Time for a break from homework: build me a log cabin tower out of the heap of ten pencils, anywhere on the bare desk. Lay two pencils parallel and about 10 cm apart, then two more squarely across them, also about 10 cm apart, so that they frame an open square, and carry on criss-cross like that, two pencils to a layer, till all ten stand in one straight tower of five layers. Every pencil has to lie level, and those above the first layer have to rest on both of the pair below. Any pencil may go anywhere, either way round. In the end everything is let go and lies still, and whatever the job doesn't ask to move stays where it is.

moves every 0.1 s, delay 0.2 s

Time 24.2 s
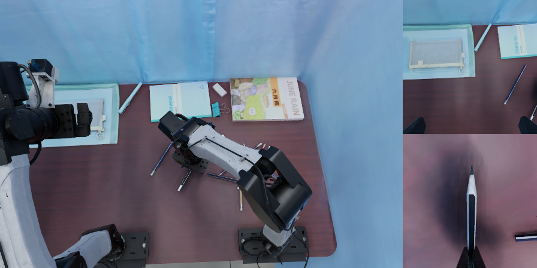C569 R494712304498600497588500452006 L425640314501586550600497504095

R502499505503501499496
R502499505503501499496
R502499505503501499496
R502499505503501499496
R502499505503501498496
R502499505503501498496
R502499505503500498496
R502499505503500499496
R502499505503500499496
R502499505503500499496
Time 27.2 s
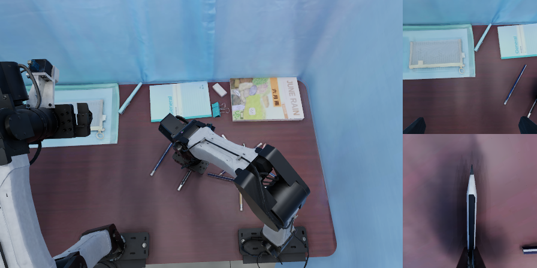C569 R494715305498600499587501451006 L425640314501586550600497504095

R502502502
R502502502
R502501502
R502501502
R502501502
R502501502
R502501502
R502501502
R501501502
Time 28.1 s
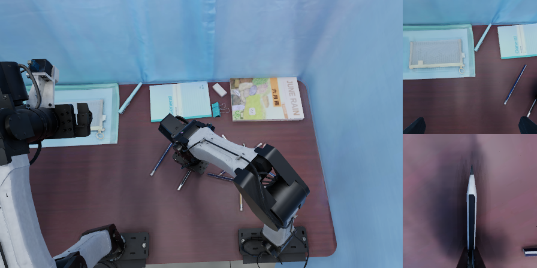C569 R494715305498600499587501451006 L425640314501586550600497504095

hold
hold
hold
hold
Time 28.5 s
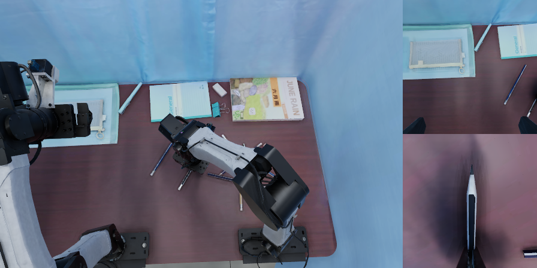C569 R494716305499600500587501451006 L425640314501586550600497504095

R500500501500500500514
R500500501500500500514
R500500500500499500511
hold
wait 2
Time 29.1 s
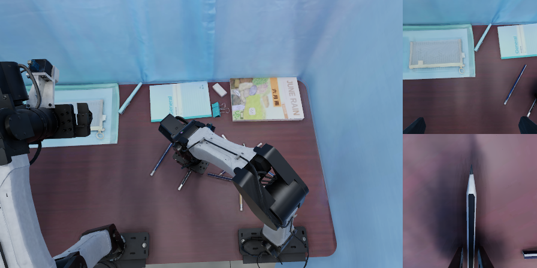C569 R494716305499600499587500451018 L425640314501586550600497504095

R499492501
R499484501
R499471501
R499460501500498501500
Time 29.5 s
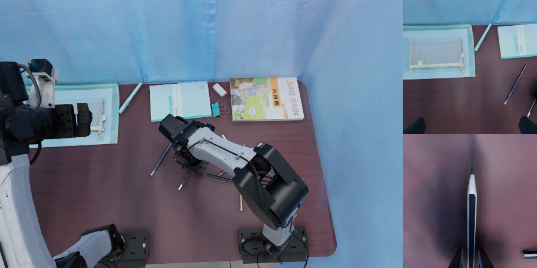C569 R495716305500600499587500452018 L425640314501586550600497504095

R507459497500487501500
R515462491499477502500
R525470486497464502500
R530477484496455501500
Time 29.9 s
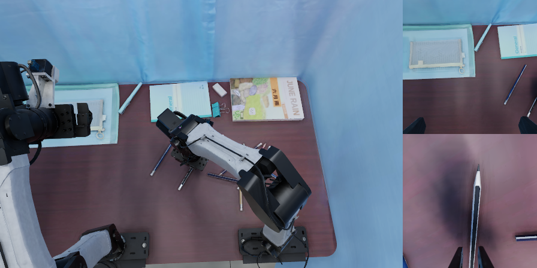C569 R495707305499600499591500460018 L425640314501586550600497504095

R531485480494448500500
R529488479494444501500
R527490480494443501500
R527490481494442502500
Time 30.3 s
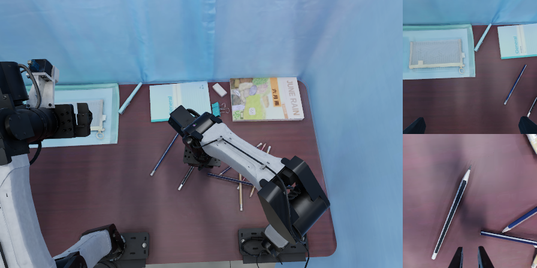C569 R506703302502600495600498509018 L425640314501586550600497504095

R526491482494442501500
R527492483495441500500
R528493483495442500500
R530494483496443499500
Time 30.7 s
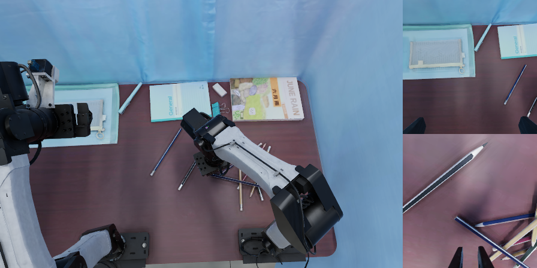C569 R514702298506600492584499554018 L425640314501586550600497504095

R529496484497449499500
R527497485497454499500
R521504488498464499500
R515510492498473500500
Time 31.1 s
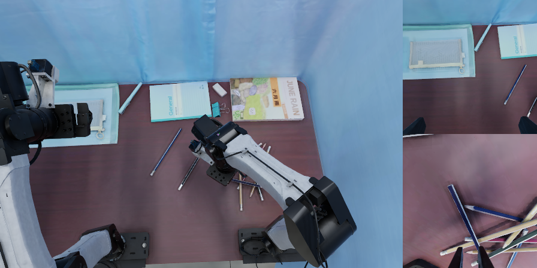C569 R525703294513599494543500590018 L425640314501586550600497504095

R507513495499483501500
R501512500501490503500
R497506502502495504500
R496502502501498503500
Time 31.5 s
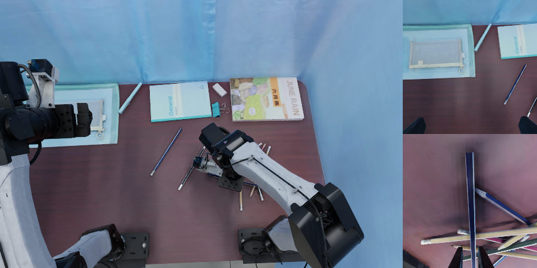C569 R528707292516598494527501596018 L425640314501586550600497504095

R496499501501499503500
R497498500
R498498499
R498498499
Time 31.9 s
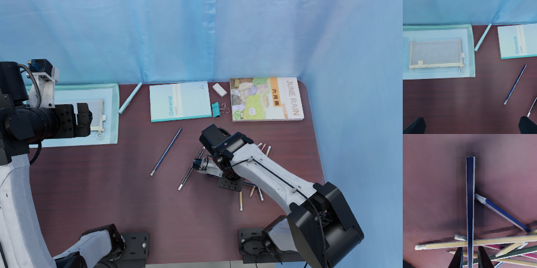C569 R528708293515599495525500597018 L425640314501586550600497504095

R498498498
R498498498
R498498498
R499498498
R499498498
R498498498
R498498498
R498498498
R498498498
R498498498
R499498498
R499498499
R499498499
R500499498
R499499498
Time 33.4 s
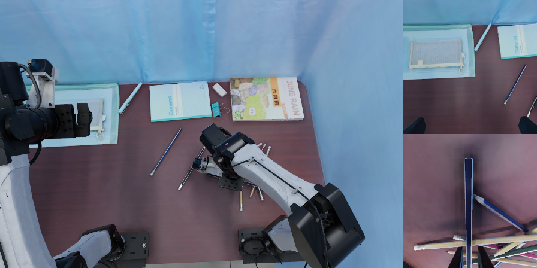C569 R528707293515599496525500597018 L425640314501586550600497504095

R499499498
R499499498
R499499498
R500499498
R500504498
R501508498
R501511499
R500512500
R500512502
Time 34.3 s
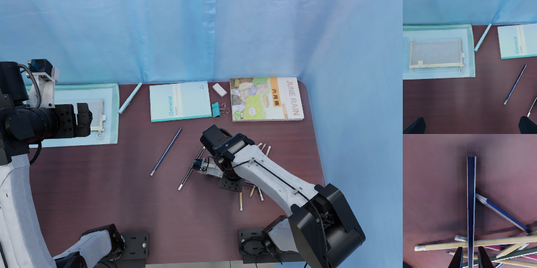C569 R529709292515599496525501597018 L425640314501586550600497504095

R500512502
R500512502
R499511501
R499509500
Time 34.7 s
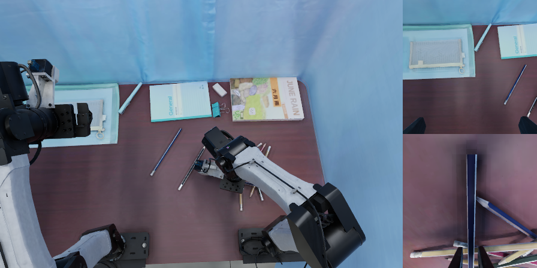C569 R529711293514599497525500597018 L425640314501586550600497504095

R499506500
R499505501
R500504500
R500504499
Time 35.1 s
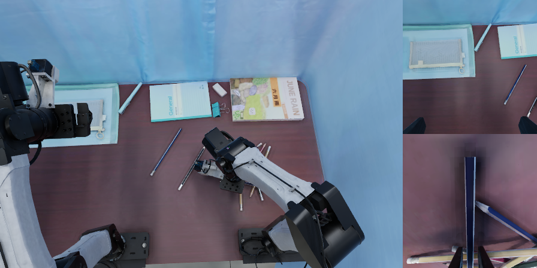C569 R529712293514599497525499597018 L425640314501586550600497504095

R500504499
R500504499
R500504499
R500504499
R500504499
R500503500
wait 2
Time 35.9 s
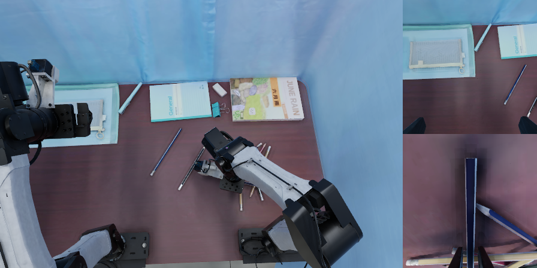C569 R529713293514599496525500597018 L425640314501586550600497504095

hold
hold
R500500499500500500482
R500500500500500500482
R500500500500500500495
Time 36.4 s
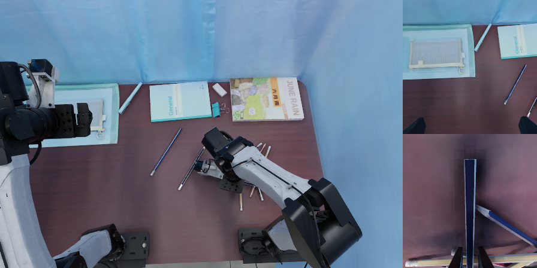C569 R529713293514599496525501597006 L425640314501586550600497504095

hold
hold
hold
hold
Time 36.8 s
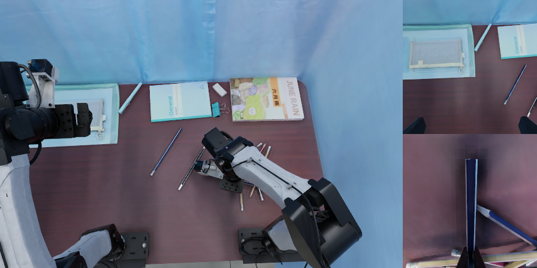C569 R529713293514599496525501597006 L425640314501586550600497504095

hold
R500492500
R500485500
R500472500
R499459501
R489459503501501501496
R481465502501502501496
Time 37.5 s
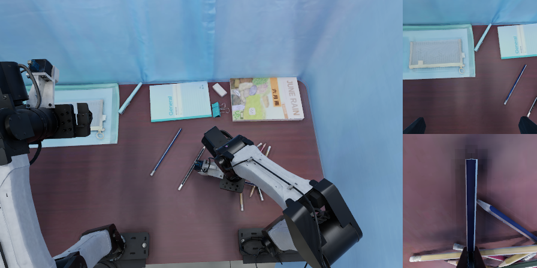C569 R528709293514599496525501597006 L425640314501586550600497504095

R462478502500506502496
R446487503499509503496
R433494507499513504496
R427497510501517506496
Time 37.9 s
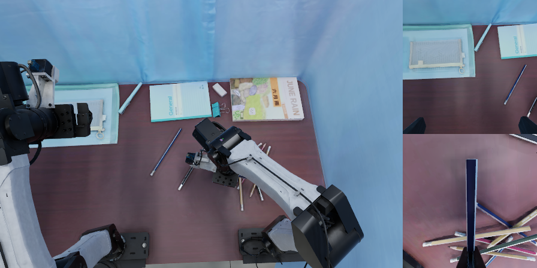C569 R518701295511599497526500597006 L425640314501586550600497504095

R426499512502518507496
R426501512503519507496
R432504513504517507496
R439507512504515506496
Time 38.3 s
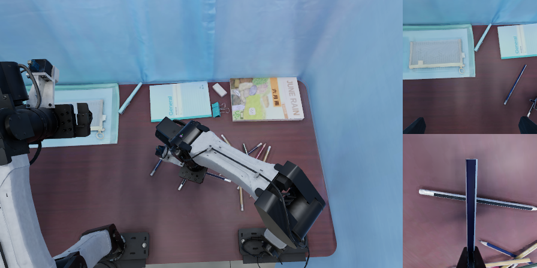C569 R492702299506600496538501592006 L425640314501586550600497504095

R457512509503512505496
R469517507503509504496
R482517504502506503496
R487514503502504503496
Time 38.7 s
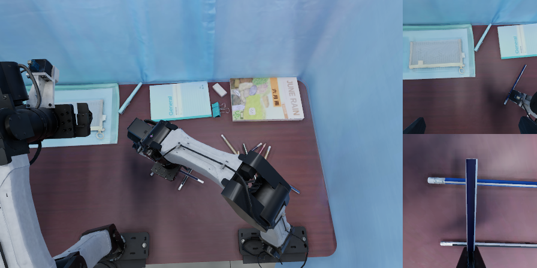C569 R481707300503600497546501589006 L425640314501586550600497504095

R491509502502502502496
R493505500
R494503500
R495502499
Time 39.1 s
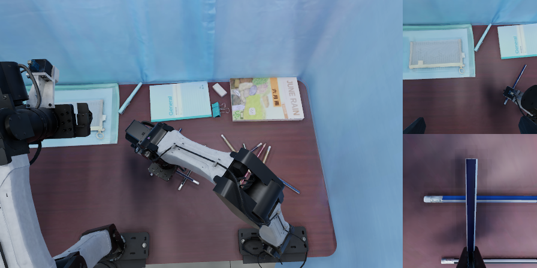C569 R478710301501600498548501588006 L425640314501586550600497504095

R496502499
R496502499
R497502499
R498501500
